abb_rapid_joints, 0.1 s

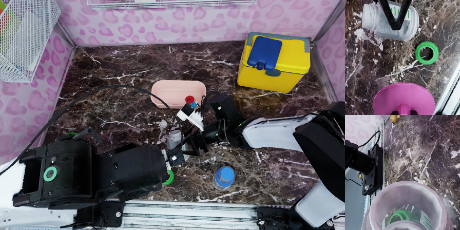R joints 36 103 41 19 -61 12, 202 28 91, -24 91 -34, 66 -10 -74, 66. L joints -76 67 71 -78 -18 -1, 104 101 225, 35 -17 -92, -90 -32 -29, 10. Camera -4 -8 699, 46 9 -88, 4 -100 -8
T_ROB_R: MoveAbsJ [36.5,103.2,41.2,18.6,-61.1,11.9], vmax, fine, tool0;
T_ROB_R: g_MoveTo 65.6;
T_ROB_L: MoveAbsJ [-76.4,67.5,71.5,-78.3,-18.3,-0.8], vmax, fine, tool0;
T_ROB_L: g_MoveTo 10.1;

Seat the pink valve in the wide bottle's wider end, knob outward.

T_ROB_R: MoveAbsJ [38.0,104.1,45.5,13.2,-63.9,22.4], vmax, fine, tool0;
T_ROB_R: g_MoveTo 24.3;
T_ROB_L: MoveAbsJ [-77.8,65.6,72.3,-81.0,-21.6,-4.2], vmax, fine, tool0;
T_ROB_L: g_MoveTo 5.4;
